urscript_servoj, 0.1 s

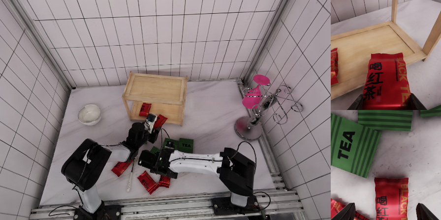R joints 67 105 72 -53 13 84, 169 -1 60, 24 -3 -97, -29 -96 -4, 73. L joints -34 106 42 39 2 1, 390 35 79, 73 -54 -43, -59 -81 0, 49. Camera -99 10 948, 56 -3 -83, -7 -100 -1
servoj([1.1778, 1.8361, 1.2639, -0.9228, 0.2301, 1.4620]) # right
rq_move(51) # right
servoj([-0.5954, 1.8512, 0.7318, 0.6804, 0.0343, 0.0185]) # left
rq_move(118) # left

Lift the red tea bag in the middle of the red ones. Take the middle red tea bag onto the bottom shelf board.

servoj([1.1814, 1.8506, 1.2644, -0.9585, 0.2407, 1.4731]) # right
servoj([-0.5955, 1.8537, 0.7259, 0.6778, 0.0355, 0.0138]) # left
rq_move(156) # left
